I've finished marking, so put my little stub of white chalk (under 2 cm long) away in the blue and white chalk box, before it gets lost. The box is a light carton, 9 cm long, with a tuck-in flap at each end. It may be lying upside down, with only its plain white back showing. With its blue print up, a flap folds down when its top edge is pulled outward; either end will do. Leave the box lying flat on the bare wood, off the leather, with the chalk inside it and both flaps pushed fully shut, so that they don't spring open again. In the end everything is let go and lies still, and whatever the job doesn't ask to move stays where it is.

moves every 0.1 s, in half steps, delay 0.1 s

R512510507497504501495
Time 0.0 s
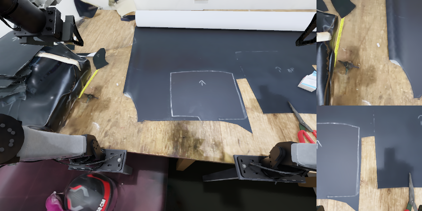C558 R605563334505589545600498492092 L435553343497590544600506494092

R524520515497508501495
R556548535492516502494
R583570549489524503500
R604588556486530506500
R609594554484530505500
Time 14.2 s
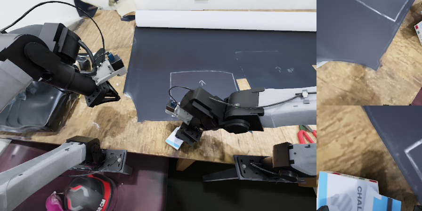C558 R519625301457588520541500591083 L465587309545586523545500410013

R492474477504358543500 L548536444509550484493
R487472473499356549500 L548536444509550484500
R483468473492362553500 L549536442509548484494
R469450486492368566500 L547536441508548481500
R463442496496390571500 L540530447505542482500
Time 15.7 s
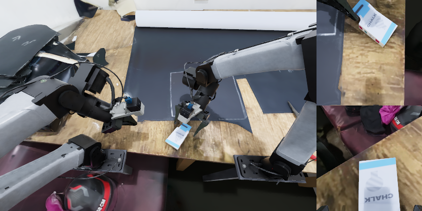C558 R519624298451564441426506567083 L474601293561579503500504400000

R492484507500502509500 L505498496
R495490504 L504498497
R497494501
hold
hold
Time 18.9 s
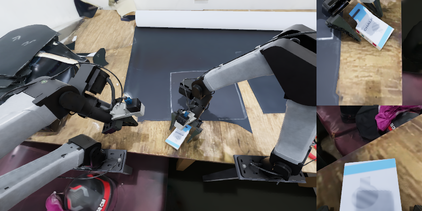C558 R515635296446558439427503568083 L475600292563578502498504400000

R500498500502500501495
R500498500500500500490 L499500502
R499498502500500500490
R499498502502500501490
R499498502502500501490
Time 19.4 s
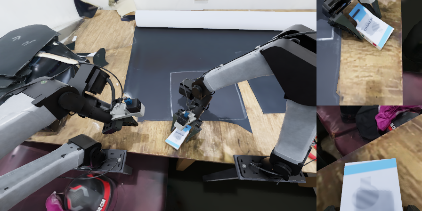C558 R515635295446558439427503568068 L475600292563578502497505400000

R499498502502500501490
R499498502500500500490
R499498502500500500490
R499498502502500501490
R499498502502500501490
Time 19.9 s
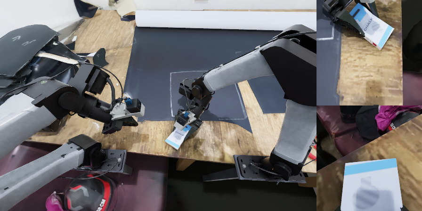C558 R515635295446558439427503568049 L475600292563578502497505400000

R499498502500500500490
R499498502500500500490
R499498502502500501495
R499498502502500501495
R499492502500500500495 L505502498499500497500
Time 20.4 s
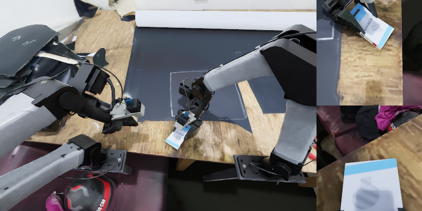C558 R515635295446558439427503568048 L475600292563578502497505400000

R499488502500500500505 L512506499
R501478503502506501500 L527514496498500492500
R503470504502514501500 L537524490494500490500
R511472501502534501500 L542528486491500488500
R519484499498552499500 L544528485490498490500
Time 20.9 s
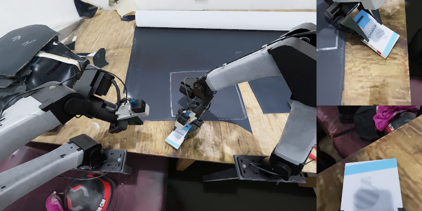C558 R514633296441559445430497572048 L481603293568573504496509400000

R527490492488566493500 L547530484488496489500
R533496493479572489500 L544532485487494491500
R535500494475578487500 L539536487486494492500
R538506498474580486500 L535538489486494492500
R537512499474582486500 L529540488486494492500
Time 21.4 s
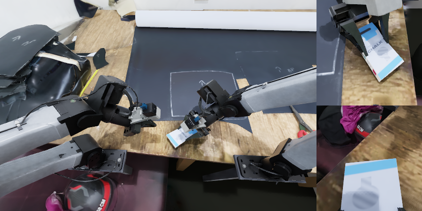C558 R518630295420555475465491593048 L492606292577563504497511401000

R536516501475582487500 L526540489488494493500
R532520504477576488500 L522538489488496493500
R530524512479572489500 L521538491489496494500
R523530517485558490500 L519540490490498493500
R520534518490544490500 L519540490490498493500
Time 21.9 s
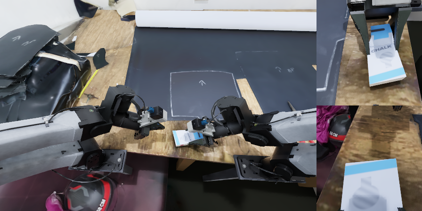C558 R522631292417556503504500600048 L499612292583555504499509400000

R516534517493530492500 L515538490489498494500
R513536514495520493500 L513536489488500496500
R514532508496512491500 L504528488491500500500
R512524504496508491500 L498522487491500504500
R510514503498506495500 L497512489494500503500
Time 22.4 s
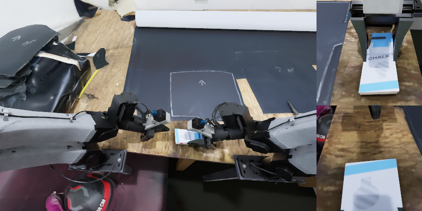C558 R523634294418557511514502599048 L501616292586551503500505400000

R508514502498504495500 L498508492
R508514502498504495500 L498508492
R508514502498504495500 L498508492
R508510502 L497506496
R505508503 L498504499
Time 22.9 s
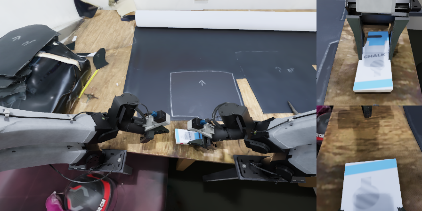C558 R523635294419558511515502599048 L501617291586552502500504400000

R505506503
R504506502
R504506500
R504506500
R504506500
R504504500
R504504500
